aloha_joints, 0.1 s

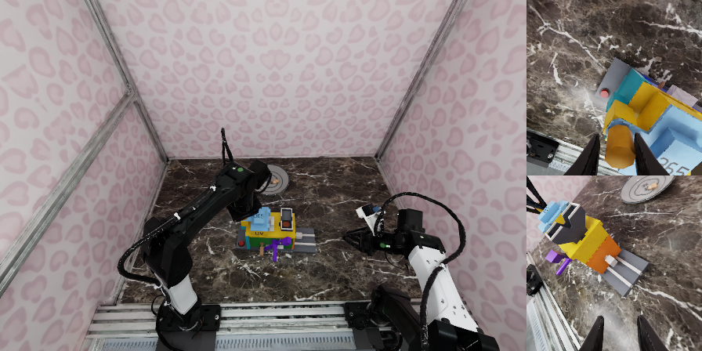R joints -18 51 36 -53 -55 -32, 204 -225 162, 44 72 -54, 57 -69 -45, 27. L joints -37 98 94 -81 -7 -64, 274 127 186, 13 6 -99, 46 -89 1, 34. Camera -140 64 874, 66 -1 -75, -2 -100 0
[-0.649, 1.702, 1.638, -1.418, -0.126, -1.111, 0.35, -0.313, 0.882, 0.625, -0.928, -0.967, -0.565, 0.29]

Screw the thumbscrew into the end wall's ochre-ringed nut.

[-0.666, 1.752, 1.712, -1.484, -0.172, -1.403, 0.35, -0.313, 0.882, 0.625, -0.928, -0.967, -0.565, 0.29]
